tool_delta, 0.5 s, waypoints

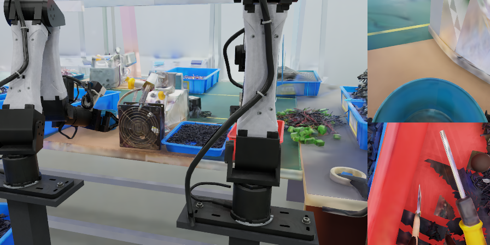R 164 285 805, -1 95 32, 100 1 0, 22. L -251 294 1034, 56 32 77, 81 -1 -58, 91. Camera 313, 0 28 96, 100 0 0

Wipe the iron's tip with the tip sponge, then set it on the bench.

R555534465502499498499 L515503470499501501501
